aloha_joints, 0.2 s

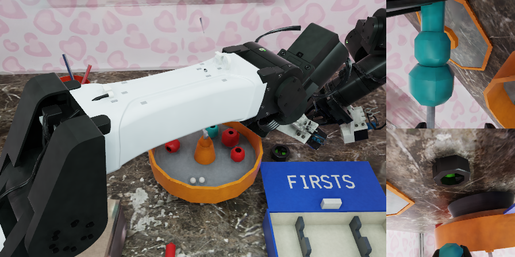R joints -3 122 98 -66 -42 99, 411 -219 96, 3 68 -74, -98 18 12, 15. L joints -57 136 126 -44 -39 85, 405 -124 155, 78 -4 -63, -48 60 -64, 45. Camera -56 19 543, 71 -4 -70, -6 -100 0
[-0.993, 2.371, 2.205, -0.773, -0.674, 1.477, 0.47, -0.059, 2.134, 1.708, -1.156, -0.736, 1.734, 0.16]

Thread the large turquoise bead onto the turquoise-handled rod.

[-0.963, 2.320, 2.283, -0.944, -0.550, 1.131, 0.46, -0.060, 2.135, 1.714, -1.149, -0.736, 1.741, 0.00]
